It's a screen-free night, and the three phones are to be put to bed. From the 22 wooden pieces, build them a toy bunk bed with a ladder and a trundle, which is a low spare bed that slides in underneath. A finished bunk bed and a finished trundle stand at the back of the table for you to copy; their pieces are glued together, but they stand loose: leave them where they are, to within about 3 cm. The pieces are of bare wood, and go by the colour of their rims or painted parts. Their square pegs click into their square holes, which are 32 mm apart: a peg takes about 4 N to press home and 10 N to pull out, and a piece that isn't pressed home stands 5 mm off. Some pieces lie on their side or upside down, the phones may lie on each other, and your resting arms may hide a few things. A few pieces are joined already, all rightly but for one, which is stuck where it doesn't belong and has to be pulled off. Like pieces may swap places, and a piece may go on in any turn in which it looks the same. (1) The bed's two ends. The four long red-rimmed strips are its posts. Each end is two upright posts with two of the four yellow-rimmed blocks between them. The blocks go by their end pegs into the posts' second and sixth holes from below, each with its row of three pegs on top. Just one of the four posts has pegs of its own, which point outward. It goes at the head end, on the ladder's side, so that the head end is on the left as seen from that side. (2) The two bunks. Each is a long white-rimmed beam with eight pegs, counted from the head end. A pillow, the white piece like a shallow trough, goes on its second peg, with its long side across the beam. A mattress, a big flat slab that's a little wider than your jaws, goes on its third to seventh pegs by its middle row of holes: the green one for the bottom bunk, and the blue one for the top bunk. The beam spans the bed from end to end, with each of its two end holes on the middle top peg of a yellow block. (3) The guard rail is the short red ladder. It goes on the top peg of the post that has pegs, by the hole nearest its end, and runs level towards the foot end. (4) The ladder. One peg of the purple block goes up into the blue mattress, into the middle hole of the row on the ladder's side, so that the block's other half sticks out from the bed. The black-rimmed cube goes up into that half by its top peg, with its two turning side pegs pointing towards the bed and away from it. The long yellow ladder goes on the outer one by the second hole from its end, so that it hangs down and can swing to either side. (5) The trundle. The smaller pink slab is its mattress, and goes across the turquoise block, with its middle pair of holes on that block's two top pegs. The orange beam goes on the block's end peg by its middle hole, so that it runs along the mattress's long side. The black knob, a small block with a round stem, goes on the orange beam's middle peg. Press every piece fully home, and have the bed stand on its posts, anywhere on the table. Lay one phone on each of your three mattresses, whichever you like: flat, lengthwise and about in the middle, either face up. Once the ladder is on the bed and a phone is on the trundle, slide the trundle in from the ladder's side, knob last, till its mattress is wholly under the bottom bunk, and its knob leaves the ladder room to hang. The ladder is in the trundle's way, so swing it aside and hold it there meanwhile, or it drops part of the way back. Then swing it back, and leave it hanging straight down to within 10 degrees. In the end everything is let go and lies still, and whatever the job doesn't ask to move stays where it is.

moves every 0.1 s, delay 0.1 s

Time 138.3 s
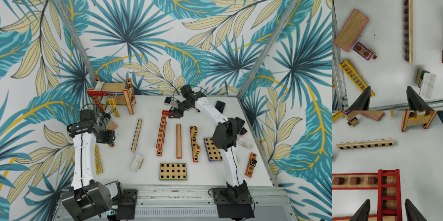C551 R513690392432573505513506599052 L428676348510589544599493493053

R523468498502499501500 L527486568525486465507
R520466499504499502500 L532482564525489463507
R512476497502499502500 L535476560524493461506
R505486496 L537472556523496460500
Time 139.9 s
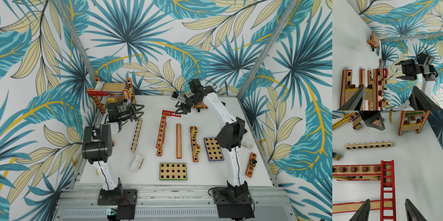C551 R521678392430571507514503599052 L474685395591509541510401498070

R500505501 L540521487498518492500
R499504500 L534514491500513494500
R499504500 L529503497502508497500
R500504501 L528497502504505498500
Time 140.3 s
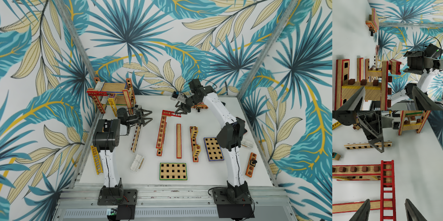C551 R521678392430571507514503599052 L485694392596504527503400505070

R500504501 L530494501504505499500
R500504501 L533495501505505499500
R499504500 L524497500504503499500
R500504500 L515499501503501500500
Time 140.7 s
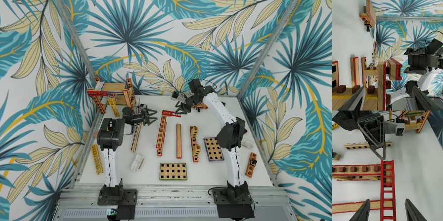C551 R521679392430571507514503599052 L493693392598503521502400502070

R500503501 L506499501
R500502501 L503499502
R500502500 L502499502
L503499501
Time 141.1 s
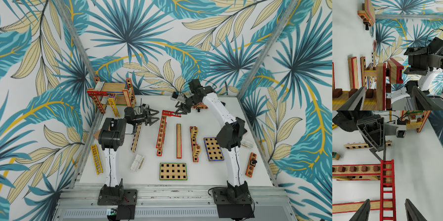C551 R521679392431572507514504599052 L494693392598503521502400502070

L502499501
L502499501
L503499500
L503499500
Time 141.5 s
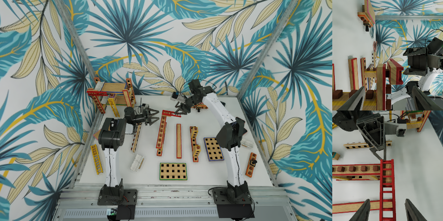C551 R521680392431572507514504599052 L494692392597503522503400501070

L502500499
R500498500
R500498500
R500498500
